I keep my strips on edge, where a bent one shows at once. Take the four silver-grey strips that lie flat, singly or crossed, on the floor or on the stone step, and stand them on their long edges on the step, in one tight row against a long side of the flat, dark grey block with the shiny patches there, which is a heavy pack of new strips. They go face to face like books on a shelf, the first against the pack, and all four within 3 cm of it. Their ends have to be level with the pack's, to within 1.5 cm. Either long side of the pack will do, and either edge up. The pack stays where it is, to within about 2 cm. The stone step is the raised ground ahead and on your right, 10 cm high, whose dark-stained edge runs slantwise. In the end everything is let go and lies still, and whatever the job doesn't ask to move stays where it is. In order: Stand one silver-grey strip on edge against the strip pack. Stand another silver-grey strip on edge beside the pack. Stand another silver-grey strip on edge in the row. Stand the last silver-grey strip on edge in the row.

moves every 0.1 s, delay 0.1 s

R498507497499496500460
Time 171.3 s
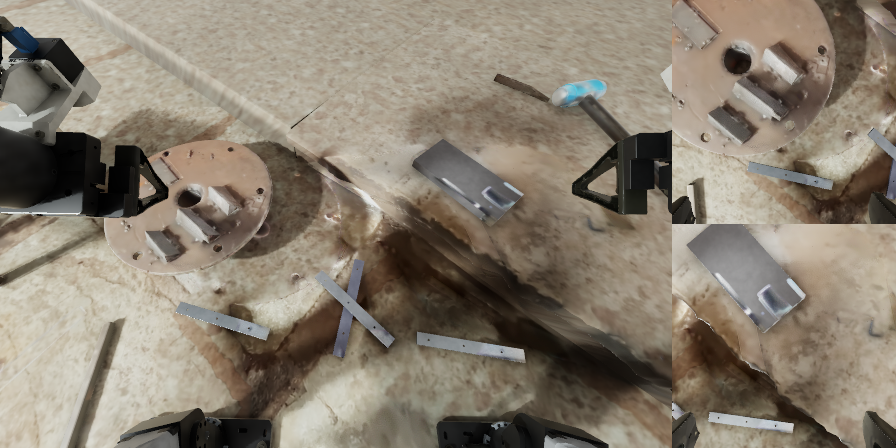C560 R574557299501588548600499499093 L438559299502589545600499498093

R497513493499492500460
R491530484498479500472
R487541477499469500491
R481553470499457500495
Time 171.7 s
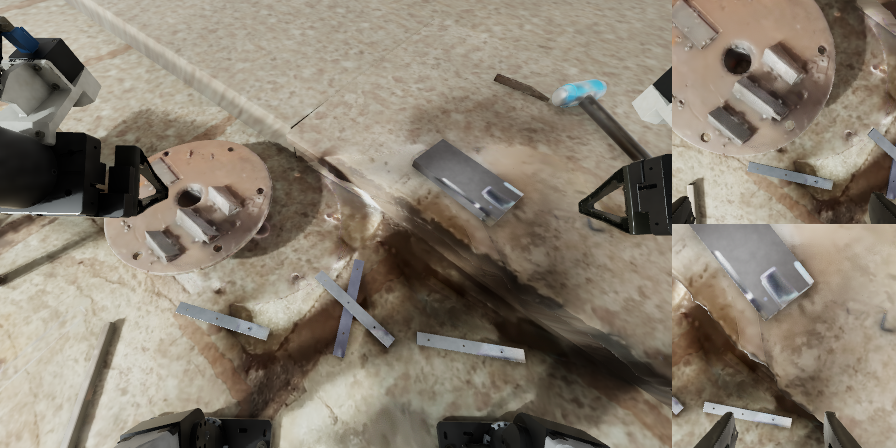C560 R574562297499590544600499505050 L438559299502589545600499498093

R476560468499448500500
R474564468500442499500
R473566467501440499500
R473566466503439499500
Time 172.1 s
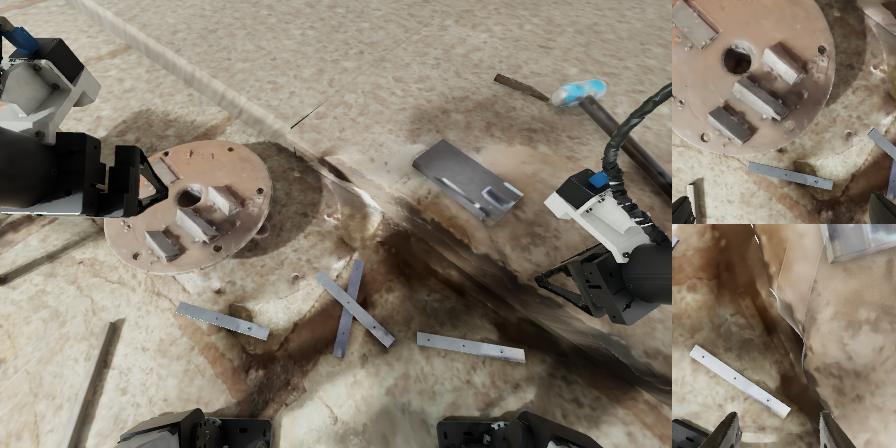C560 R568587283479593529586503550046 L438559299502589545600499498093

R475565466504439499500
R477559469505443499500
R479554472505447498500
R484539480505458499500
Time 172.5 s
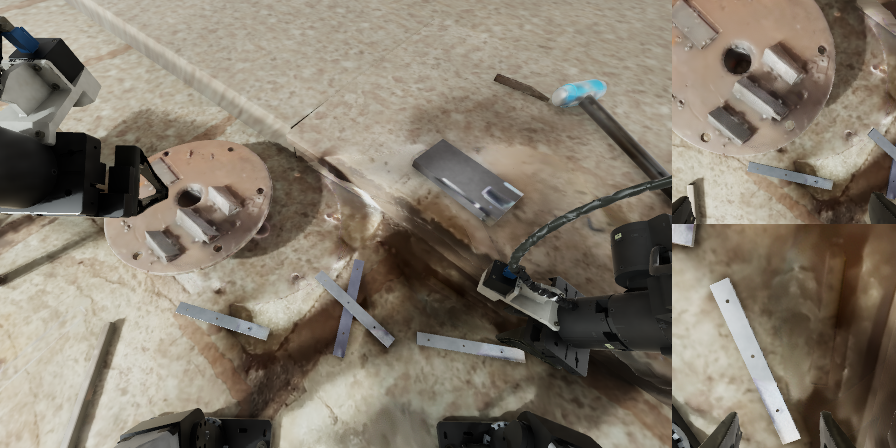C560 R561611271469594511547505588046 L438559299502589545600499498093

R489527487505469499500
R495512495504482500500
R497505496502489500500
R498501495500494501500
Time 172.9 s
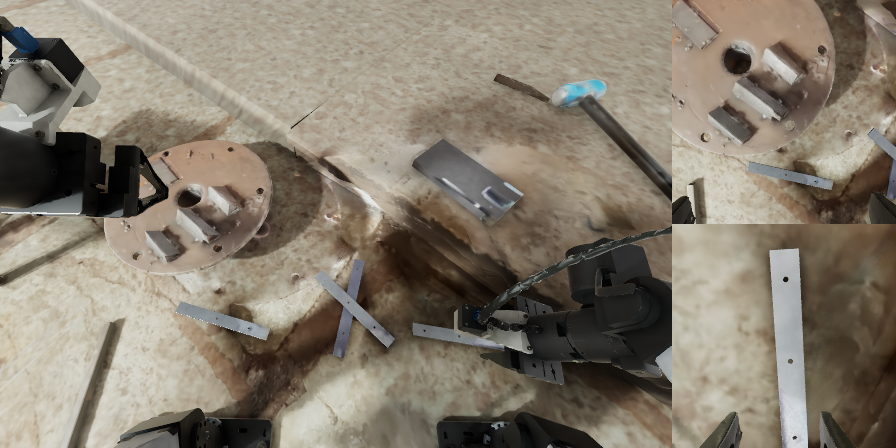C560 R558619268468595507520500598046 L438559299502589545600499498093

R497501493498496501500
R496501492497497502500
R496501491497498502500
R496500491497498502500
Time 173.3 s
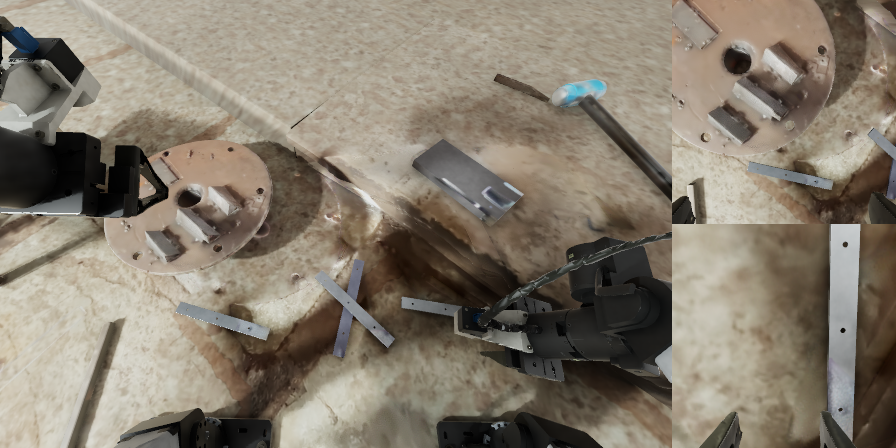C560 R558619269469595508517498599046 L438559299502589545600499498093

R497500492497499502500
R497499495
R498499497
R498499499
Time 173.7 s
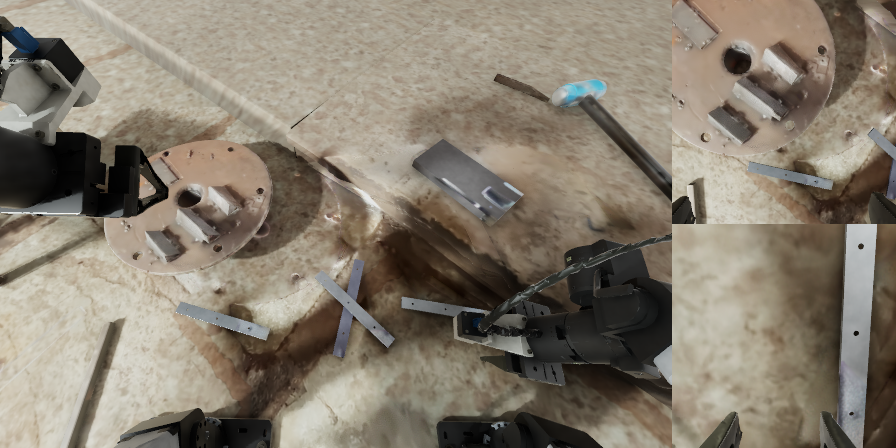C560 R557620267468595505515500599046 L438559299502589545600499498093

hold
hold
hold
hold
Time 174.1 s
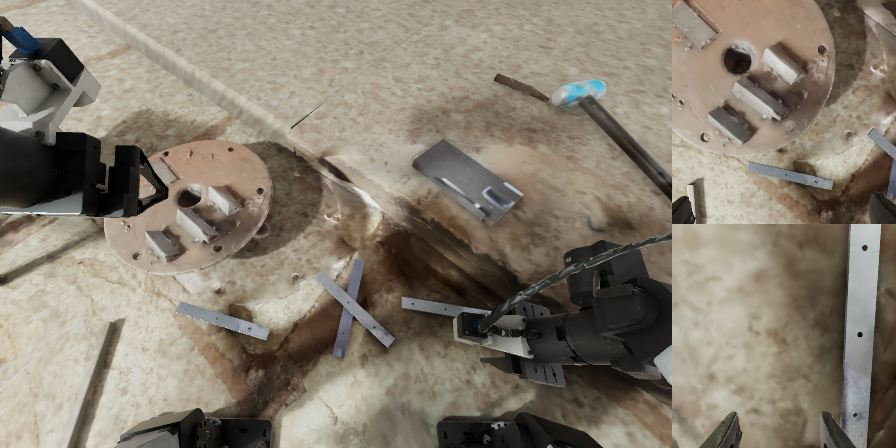C560 R557620266467594504515501599046 L438559299502589545600499498093

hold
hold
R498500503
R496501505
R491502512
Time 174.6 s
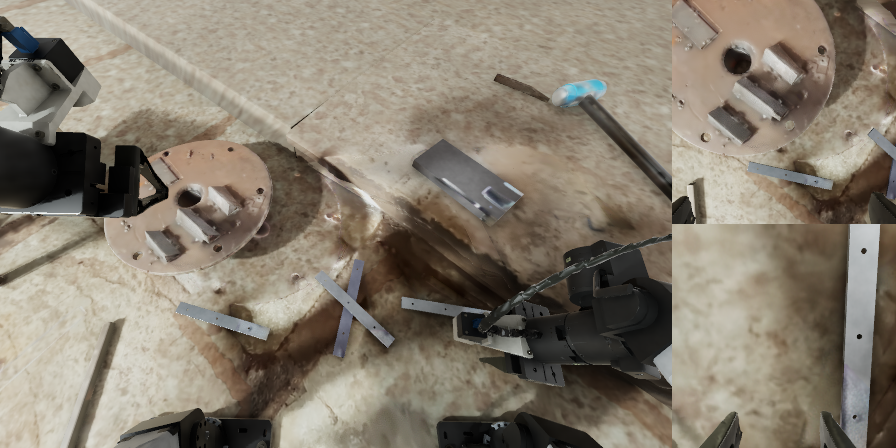C560 R557620266467594504515501599046 L438559299502589545600499498093

R487503519
R482504527
R480503535503504499500
R478501541504505499500
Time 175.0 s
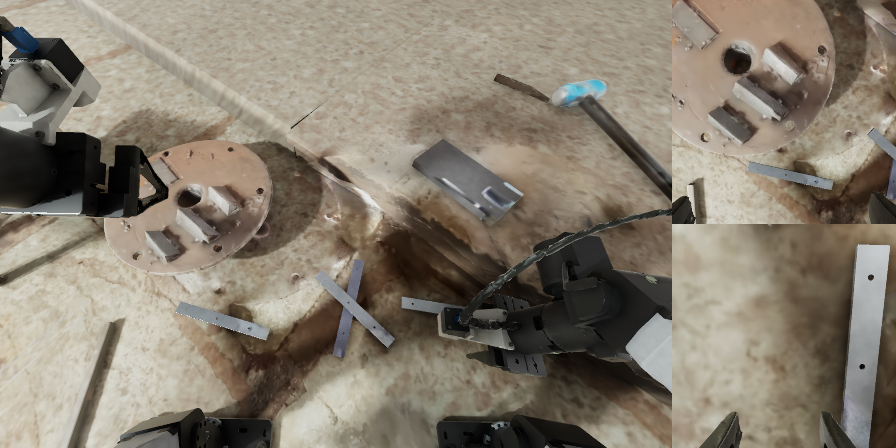C560 R551622269466594499511505599046 L438559299502589545600499498093

R477500545505506499500
R480502541505507500500
R484505537505506500500
R491509528505506500500
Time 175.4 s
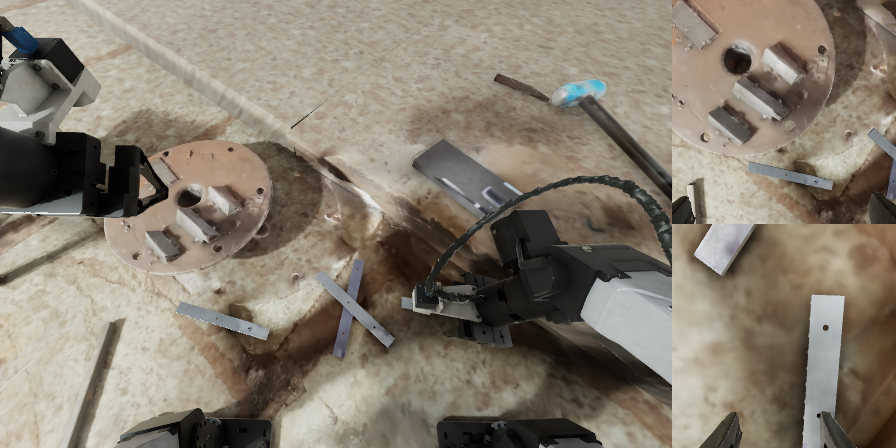C560 R545624277467594499512506599046 L438559299502589545600499498093

R495512522506504500500
R498510518506503500500
R499511512504502499500
R499508509503502499500
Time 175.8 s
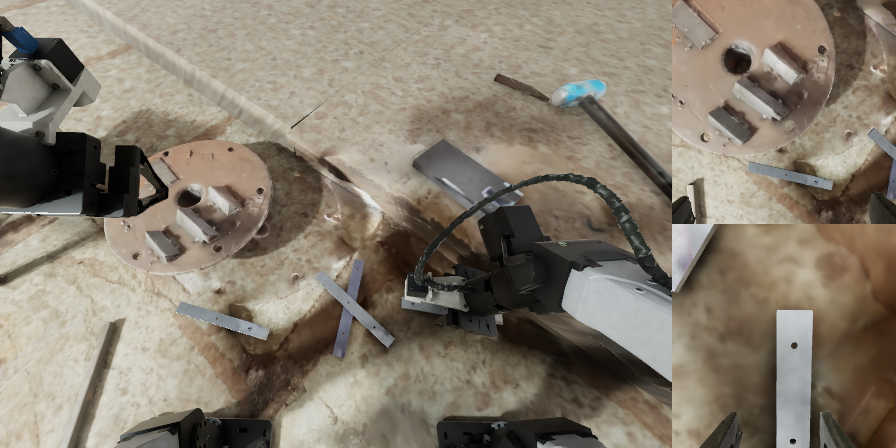C560 R543627282466594502515503599046 L438559299502589545600499498093

R499505507503502499500
R500503506503501499500
R501502506
R501502505
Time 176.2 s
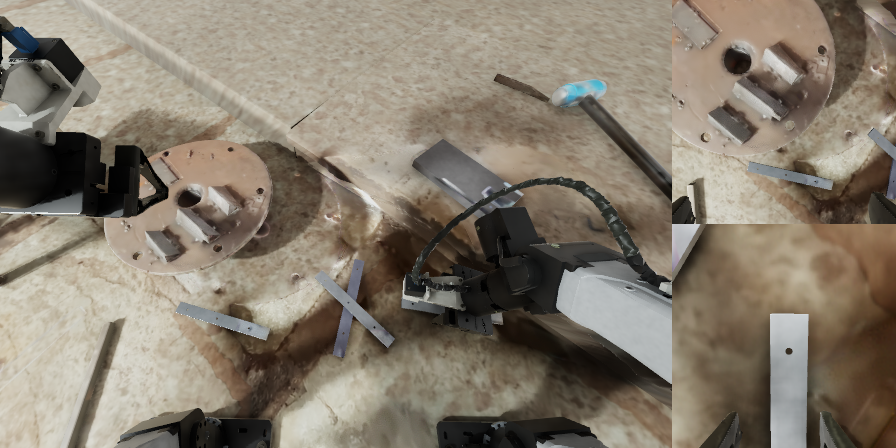C560 R543628283466594503515502599046 L438559299502589545600499498093

R501501505
R501502504
R501501503
R501501501
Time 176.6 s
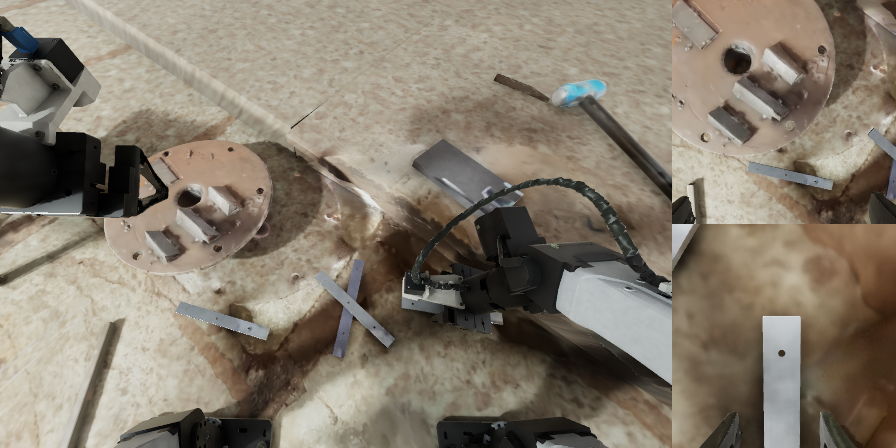C560 R543628284466594505515501599046 L438559299502589545600499498093

R502501500
hold
hold
hold
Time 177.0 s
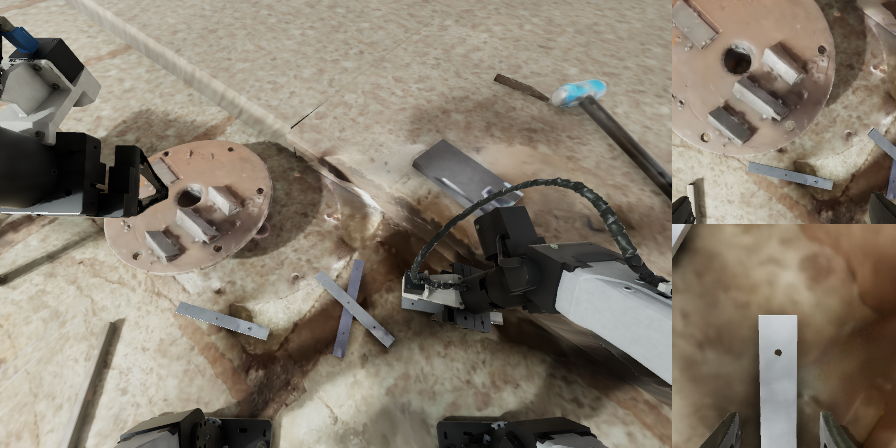C560 R543628284467594505516500599046 L438559299502589545600499498093

hold
R500503500
R500506500
R500508500
R500507501
R500505502501501500460
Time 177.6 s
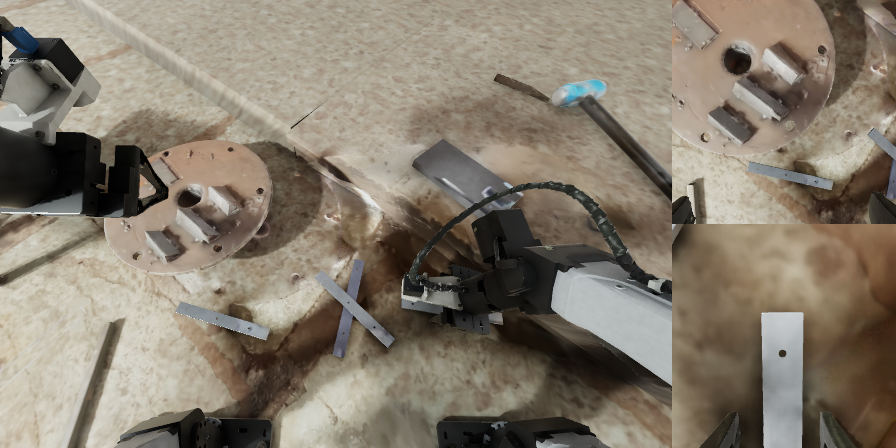C560 R543630283467594504516501599046 L438559299502589545600499498093

R500506501500501500460
R501505499500500500475
R501504498499500500480
R500498497499500500480
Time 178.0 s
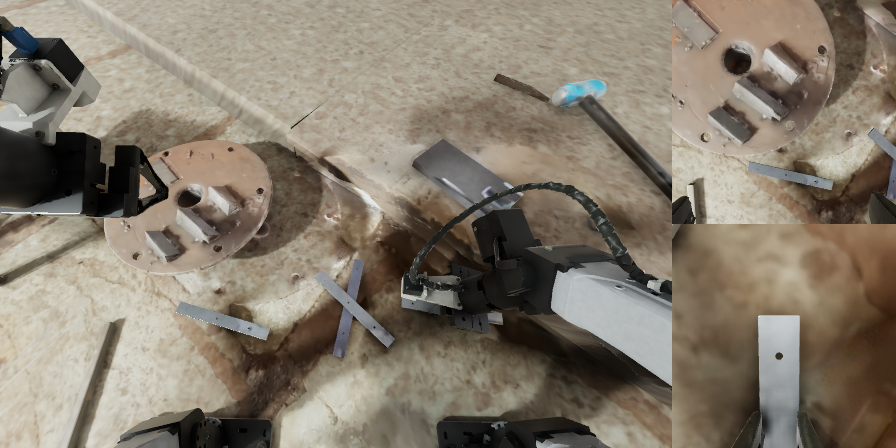C560 R543630284467594505516501599020 L438559299502589545600499498093

R499492496499500500480
R498473497
R496454496500501500490
R495430504505505500490
R494415513508508500490
R494414520510514499490
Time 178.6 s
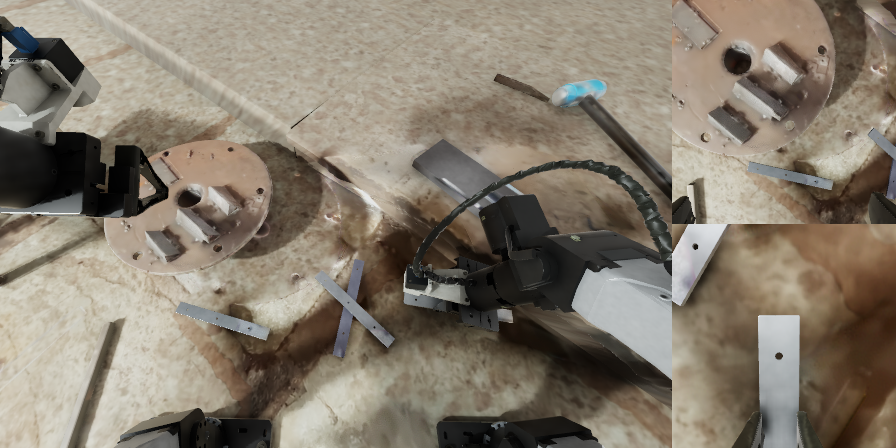C560 R542618285468594508518498598021 L438559299502589545600499498093

R494419525509518498490
R493439540512525496490
R492454556516531494490
R491475573519535492490
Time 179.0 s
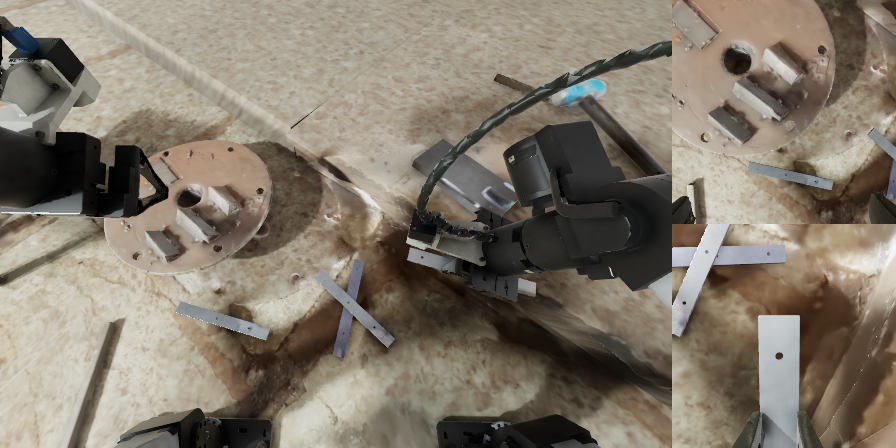C560 R539595294473594523533486594021 L438559299502589545600499498093

R490484587522538490490
R492487590525536490490
R493484588527534491490
R497480570525527494490
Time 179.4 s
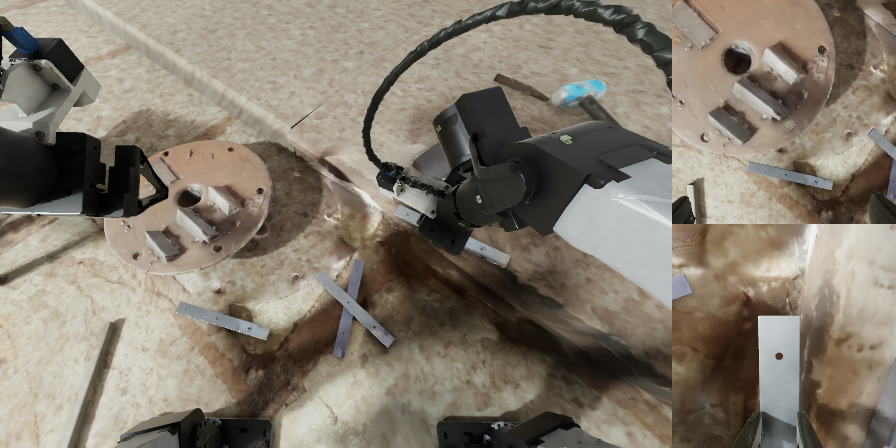C560 R535598313496593536555472579021 L438559299502589545600499498093

R499478555522521496490
R501475537518513498490
R501474527515508500490
R499474521513505501490
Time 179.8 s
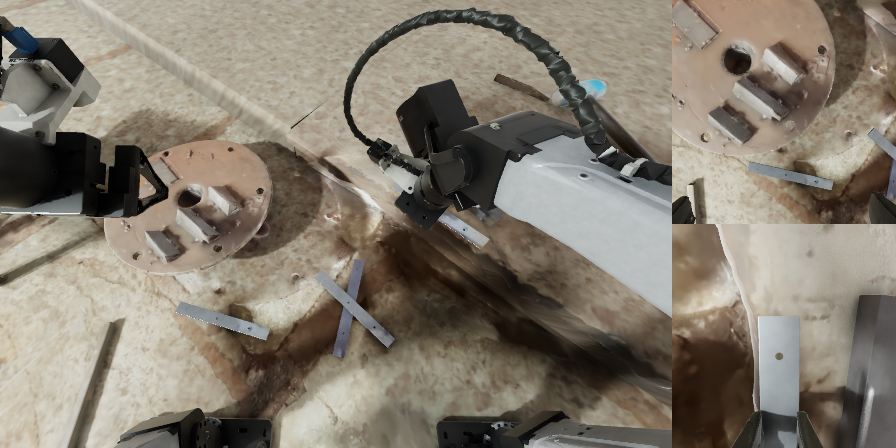C560 R535599325510589544565460565021 L438559299502589545600499498093

R498475519512503501490
R497475518512502501490
R497476518511502502490
R497479515510502502490
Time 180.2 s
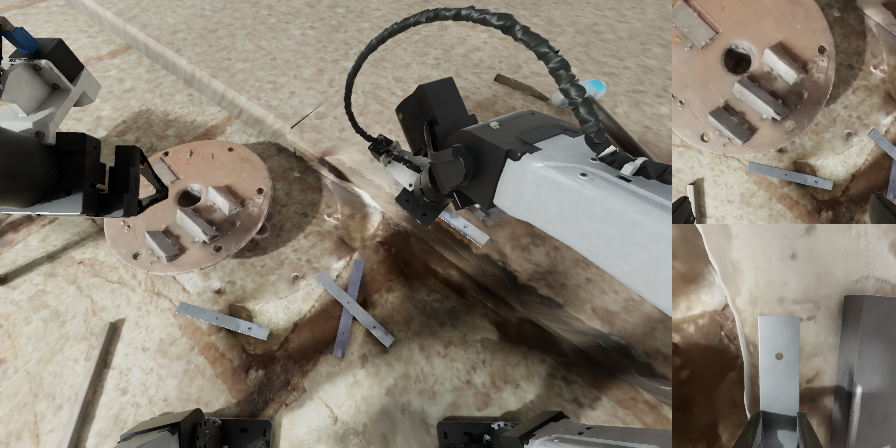C560 R536599326512588546566458563021 L438559299502589545600499498093

R498484510507501501490
R500491504504501501490
R500495501
R500496500
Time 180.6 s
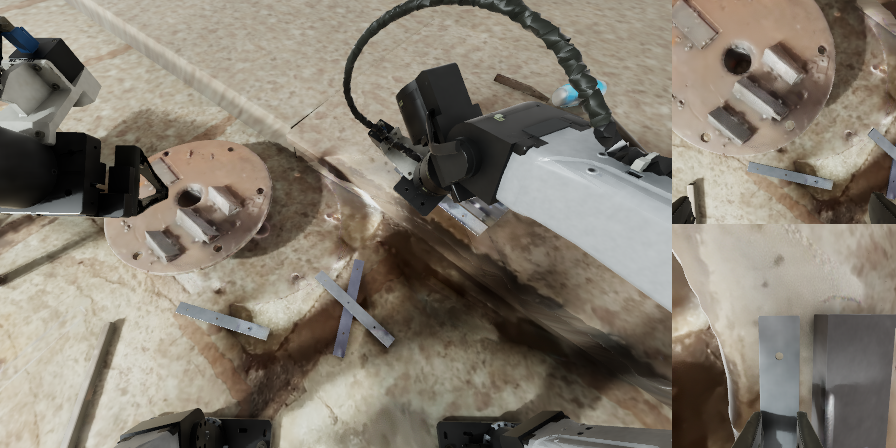C560 R535594330512584553567454558021 L438559299502589545600499498093

R500496499
R500497499
R500497499
R500498499
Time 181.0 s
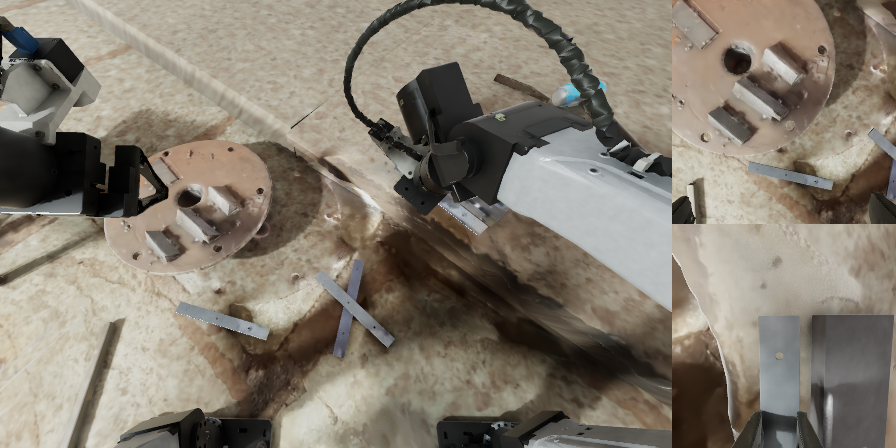C560 R535594330512584553567454558021 L438559299502589545600499498093

hold
hold
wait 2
R503496507505501496490
R506491514510502493490
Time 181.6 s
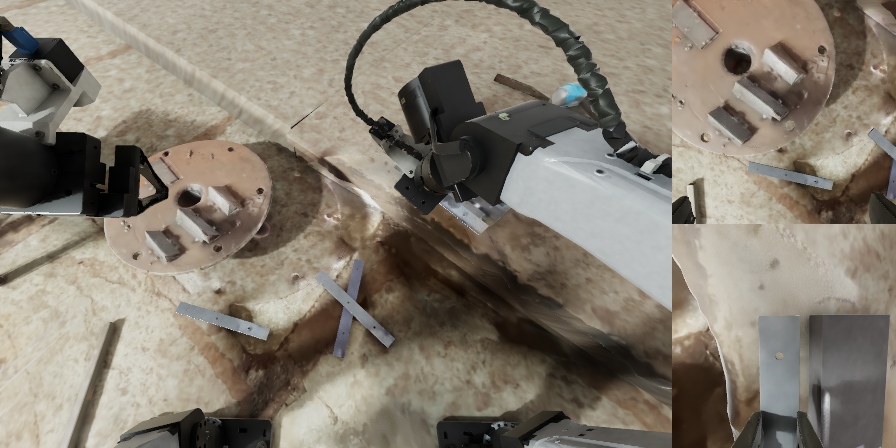C560 R535593330511583554567454558021 L438559299502589545600499498093

R508490517515502489490
R509492517518502486490
R509499512518501482490
R509503509518500480490
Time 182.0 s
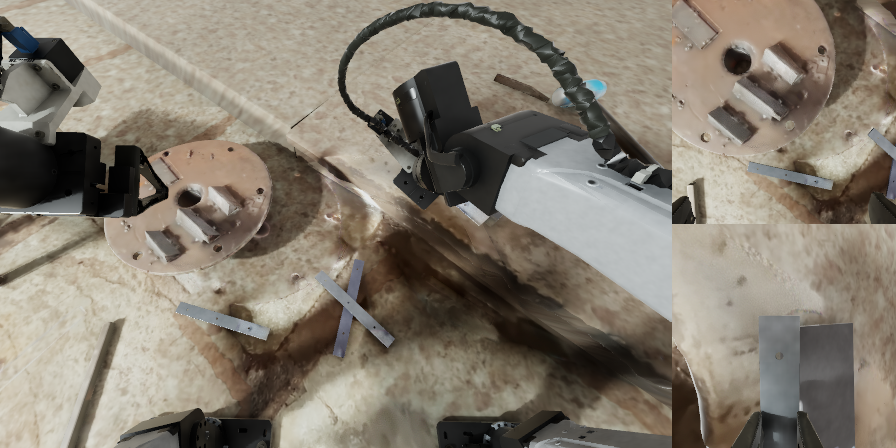C560 R536590334519574564564441549021 L438559299502589545600499498093

R509505509517500481490
R508505509516500483490
R510508509512500485490
R511513507509500487490
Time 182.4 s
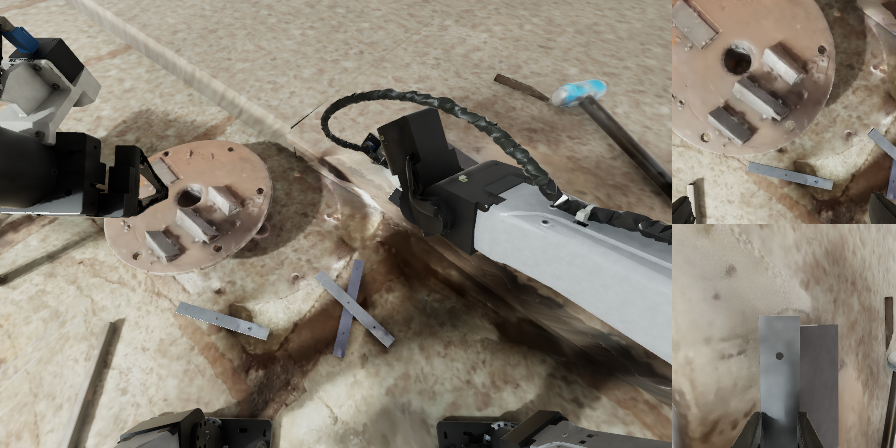C560 R537594335528563572553427543021 L438559299502589545600499498093

R513515507506500490490
R513516507503500492490
R513514509502501494490
R515514510501502495490
